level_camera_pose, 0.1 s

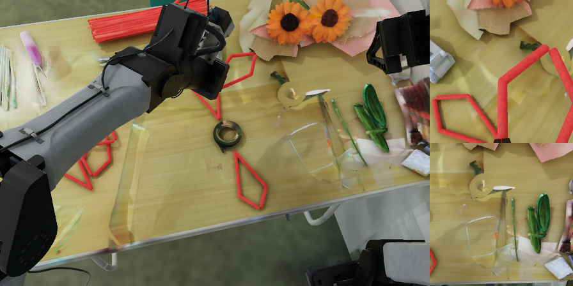R 286 394 358, -9 88 46, 98 -1 22, 92. L 23 566 448, 48 68 55, 81 -11 -57, 2. Camera 703, 3 89 46, 100 -3 0
R571599339491588546598499522092 L506642362548568555581489443002

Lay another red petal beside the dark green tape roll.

L513649365540571558587490453001
